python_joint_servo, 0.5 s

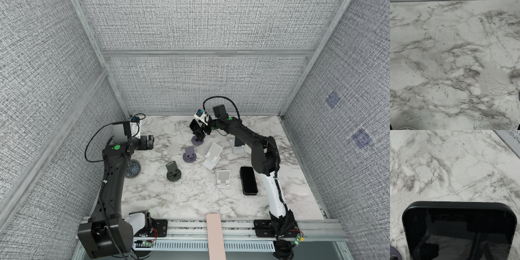R joints 26 135 116 -21 -36 -26, 512 58 133, 29 80 -53, 94 -35 -2, 98. L joints 9 67 66 -43 9 8, 338 329 247, 73 -5 -68, -6 -100 1, 98. Camera -127 67 876, 64 1 -77, 0 -100 -1
right.servo_j([0.461, 2.363, 2.026, -0.371, -0.634, -0.449])
right.gripper.move(0.098)
left.servo_j([0.156, 1.178, 1.158, -0.747, 0.158, 0.137])
left.gripper.move(0.098)

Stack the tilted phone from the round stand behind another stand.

right.servo_j([0.463, 2.380, 2.018, -0.361, -0.623, -0.449])
